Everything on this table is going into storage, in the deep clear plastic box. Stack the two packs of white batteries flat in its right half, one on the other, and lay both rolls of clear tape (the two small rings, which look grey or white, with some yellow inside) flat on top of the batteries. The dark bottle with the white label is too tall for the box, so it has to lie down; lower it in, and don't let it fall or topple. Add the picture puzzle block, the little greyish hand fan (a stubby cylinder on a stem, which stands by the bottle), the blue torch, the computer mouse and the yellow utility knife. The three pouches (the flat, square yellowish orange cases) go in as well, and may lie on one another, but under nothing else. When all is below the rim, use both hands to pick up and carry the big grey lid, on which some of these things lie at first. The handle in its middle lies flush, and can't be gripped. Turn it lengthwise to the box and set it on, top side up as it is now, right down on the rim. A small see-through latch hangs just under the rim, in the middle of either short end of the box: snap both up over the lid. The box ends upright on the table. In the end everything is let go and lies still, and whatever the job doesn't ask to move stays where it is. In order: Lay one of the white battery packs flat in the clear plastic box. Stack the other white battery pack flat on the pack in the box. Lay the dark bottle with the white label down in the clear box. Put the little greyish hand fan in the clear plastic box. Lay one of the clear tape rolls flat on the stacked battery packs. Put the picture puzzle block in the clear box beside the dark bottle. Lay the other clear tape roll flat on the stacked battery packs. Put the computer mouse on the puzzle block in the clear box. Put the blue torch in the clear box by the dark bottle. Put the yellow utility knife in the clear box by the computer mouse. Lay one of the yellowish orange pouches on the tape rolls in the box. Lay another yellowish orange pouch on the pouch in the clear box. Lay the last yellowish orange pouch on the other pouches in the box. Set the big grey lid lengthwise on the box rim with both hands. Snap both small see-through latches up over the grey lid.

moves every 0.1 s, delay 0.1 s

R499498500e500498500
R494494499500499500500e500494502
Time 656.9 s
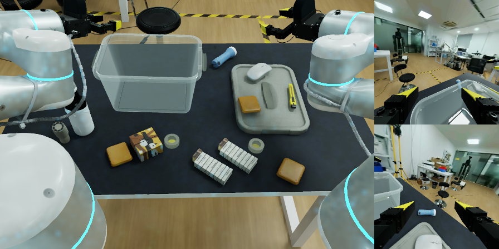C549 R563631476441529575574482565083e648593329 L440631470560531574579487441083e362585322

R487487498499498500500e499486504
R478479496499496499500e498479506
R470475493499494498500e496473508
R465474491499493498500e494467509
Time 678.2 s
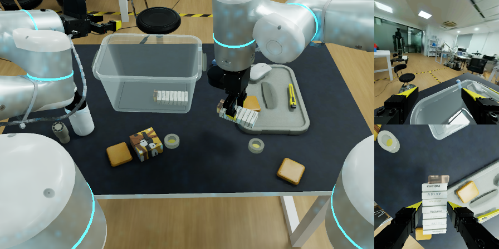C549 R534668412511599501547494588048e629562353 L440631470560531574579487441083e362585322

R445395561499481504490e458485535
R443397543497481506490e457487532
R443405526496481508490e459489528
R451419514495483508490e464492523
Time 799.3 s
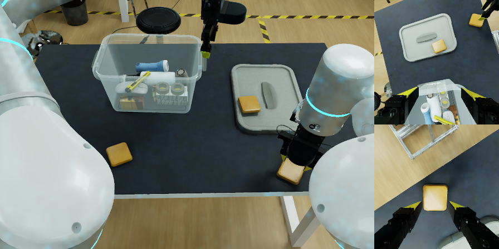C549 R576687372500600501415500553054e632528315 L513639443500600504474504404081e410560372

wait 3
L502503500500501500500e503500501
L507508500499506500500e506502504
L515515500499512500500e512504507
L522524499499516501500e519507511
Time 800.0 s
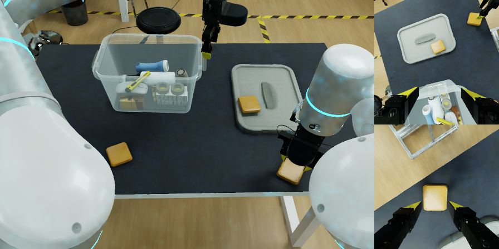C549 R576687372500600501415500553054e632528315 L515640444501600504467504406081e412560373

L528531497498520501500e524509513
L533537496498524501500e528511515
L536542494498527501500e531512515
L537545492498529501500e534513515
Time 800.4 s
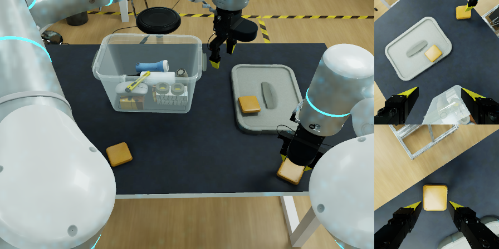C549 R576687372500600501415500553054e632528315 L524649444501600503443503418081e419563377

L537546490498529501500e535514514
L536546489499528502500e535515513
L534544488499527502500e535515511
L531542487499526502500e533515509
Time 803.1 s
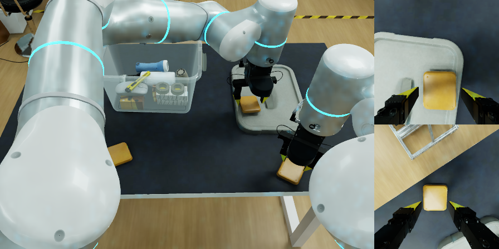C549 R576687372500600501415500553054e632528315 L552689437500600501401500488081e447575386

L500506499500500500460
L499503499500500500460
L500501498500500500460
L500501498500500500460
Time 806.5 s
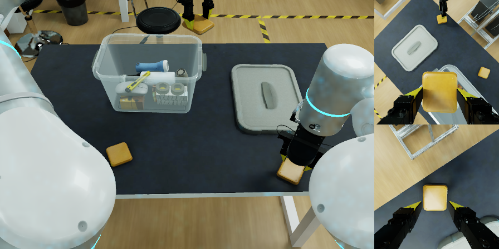C549 R576687372500600501415500553054e632528315 L504617444500600502431501427062e406556369

hold
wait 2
L498507501500498500490e498502499
L493524505500492499490e495505499
L485547509499484499490e492510498
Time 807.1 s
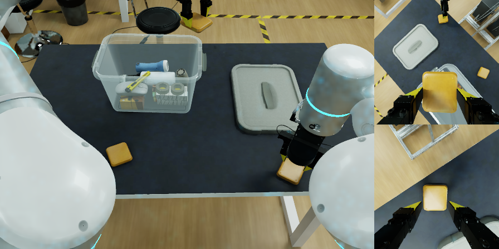C549 R576687372500600501415500553054e632528315 L503617445500600503434502425062e405556368

L475569509497477500490e490514498
L468584507497473501490e489517497
L463591503497472502490e488518497
L461590497496474502490e489517497
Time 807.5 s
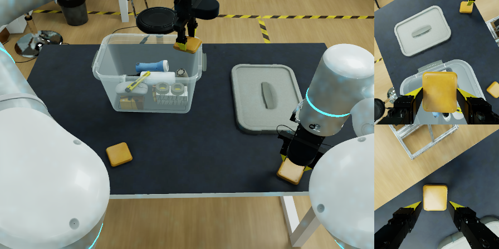C549 R576687372500600501415500553054e632528315 L497638449502600503459504409062e401561367

L463581493497477502490e490515497
L468565491497482502490e492512497
L478543492498489502490e495508499
L489520496499496501490e498504500
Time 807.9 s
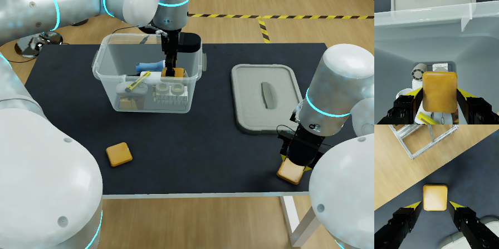C549 R576687372500600501415500553054e632528315 L483670448500600501494501400062e397567366

L498506499
hold
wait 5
L500504500
L500507500
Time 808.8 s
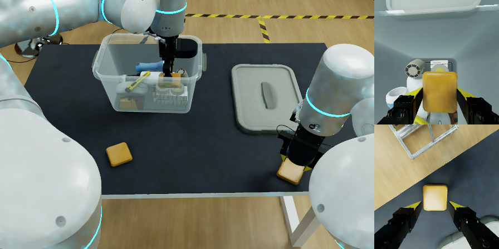C549 R576687372500600501415500553054e632528315 L482673447500600500495500400062e397568366

L499509500
L499506500
L499506500
L500506500
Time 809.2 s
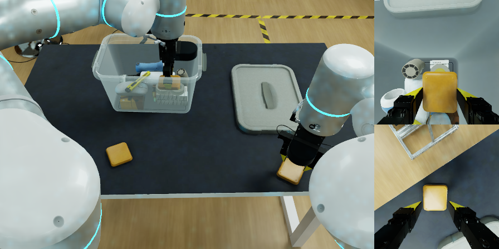C549 R576687372500600501415500553054e632528315 L482675447500600500496500400062e397568366

L500506499
L500503499500500500514
L499501500500500500507
L499500500500499500505
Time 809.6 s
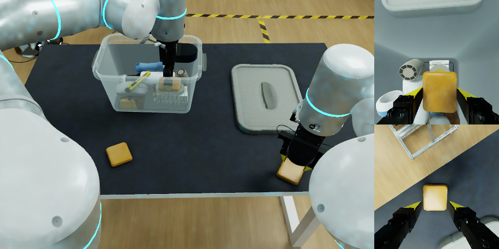C549 R576687372500600501415500553054e632528315 L482677447500600500495500400067e398569366

hold
hold
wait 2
L499494500
L499489500
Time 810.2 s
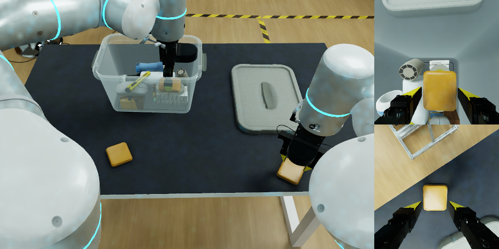C549 R576687372500600501415500553054e632528315 L482677447500600500496500400069e397569366

L501484501500500500513
L502483501500500500513
L502488501500501500508
L502494500
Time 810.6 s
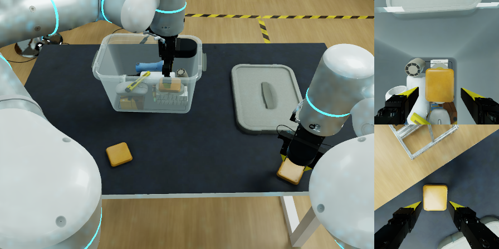C549 R576687372500600501415500553054e632528315 L481672447499600500496500400081e397567366

L501499499
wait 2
L484477504e490493490
L453434509e474478472
L444416514e469473465
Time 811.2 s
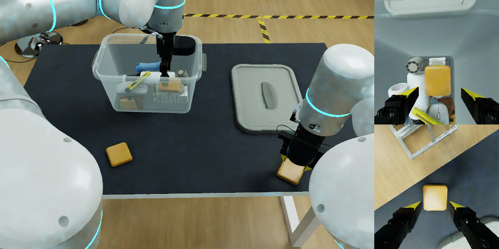C549 R576687372500600501415500553054e632528315 L480670446498600498494498400082e396566365

L463443514504496498500e479483476
L486479506502498499500
L499498498
L502500499
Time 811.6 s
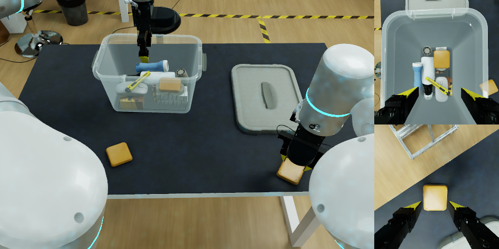C549 R576687372500600501415500553054e632528315 L465649450499600500496500400082e388559356

L502500500
L502500500
hold
hold
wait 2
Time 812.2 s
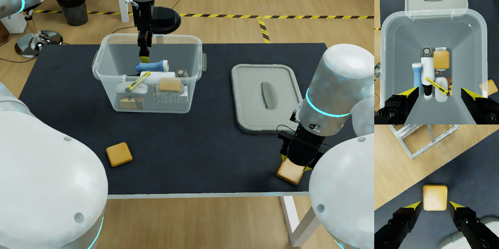C549 R576687372500600501415500553054e632528315 L466649450499600499495499400082e388559355

L498497492500503500500e495497494
L493491472501512500500e485488479
L487483447501522501500e473478459
L482478426501528502500e467471443
L483477418501529502500e468469435
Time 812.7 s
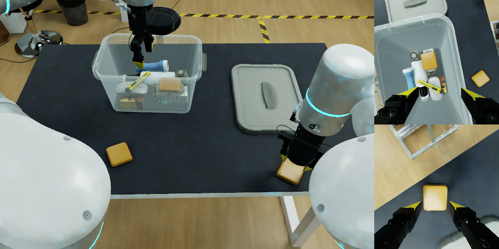C549 R576687372500600501415500553054e632528315 L464645436498600500471499404082e383554347

L484481423500524503500e475472438
L488488446500515503500e484481456
L493494475501506501500e492491477
L496497493
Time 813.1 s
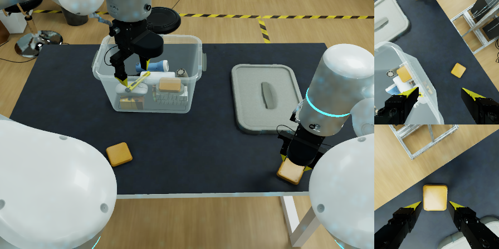C549 R576687372500600501415500553054e632528315 L461639412495600501444498417082e375545329

L497499499
hold
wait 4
L495507499500501500500e498502499
L485526496500506500500e493509494
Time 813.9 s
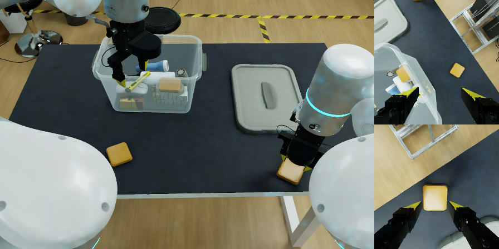C549 R576687372500600501415500553054e632528315 L460639411496600502443499418082e374545326

L473551488499513501500e485519488
L466572475498518501500e480528482
L469583461497521500500e478532478
L475585449496522499500e479533476
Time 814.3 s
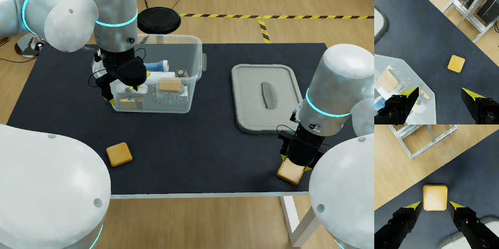C549 R576687372500600501415500553054e632528315 L452655410495600504429500430082e370551323

L485577443495521498500e482532477
L493560447495517497500e486526480
L498538463496510498500e492517487
L498517481498503499500e496507494
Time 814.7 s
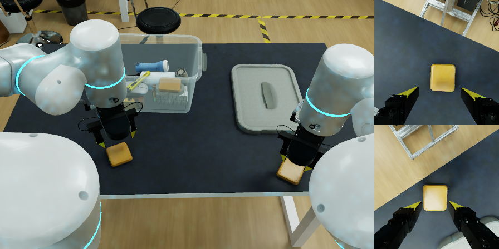C549 R576687372500600501415500553054e632528315 L446685390499600501410500457082e363563315

L500504495
hold
hold
hold
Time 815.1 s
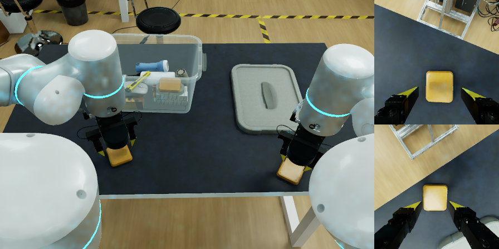C549 R576687372500600501415500553054e632528315 L446688387500600500409500458082e362565313

L500505501
L500509501
L500512501
L500512501
L500508501
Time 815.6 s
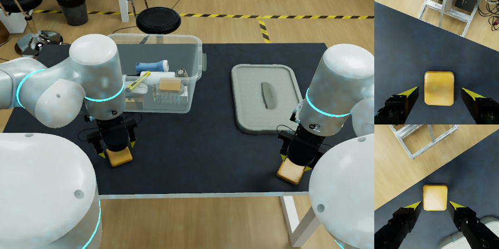C549 R576687372500600501415500553054e632528315 L445691387500600501409500458082e362567314

L501507501
L501508502
L501507501
L500506501
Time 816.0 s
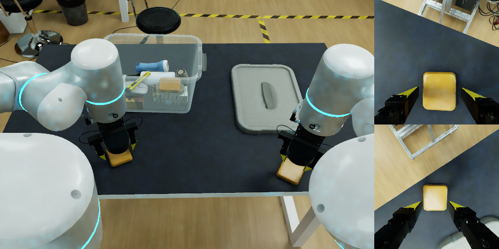C549 R576687372500600501415500553054e632528315 L445693387500600500409500458082e362569315

L500506501
L500505501500501500460
L501502501500501500460
L501501501500500500460
